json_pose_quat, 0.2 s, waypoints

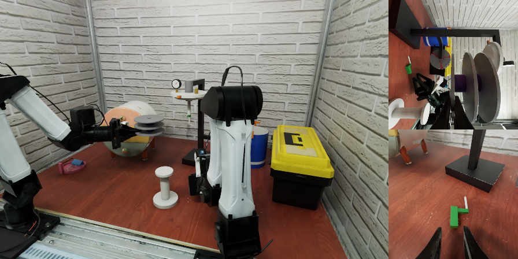R 304 -143 37, 81 43 -39, 47 -88 0, 28. L 307 92 202, 44 -90 -1, 1 0 100, 4. Camera -350 -300 462, 92 24 -32, 25 -97 0
{"right": {"position": [0.304, -0.143, 0.037], "rotation": [0.133, -0.810, -0.201, -0.534], "gripper": 0.028}, "left": {"position": [0.307, 0.092, 0.202], "rotation": [0.687, 0.690, 0.166, 0.156], "gripper": 0.004}}

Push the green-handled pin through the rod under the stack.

{"right": {"position": [0.305, -0.143, 0.039], "rotation": [0.133, -0.808, -0.202, -0.537], "gripper": 0.029}, "left": {"position": [0.307, 0.092, 0.201], "rotation": [0.688, 0.690, 0.162, 0.153], "gripper": 0.000}}
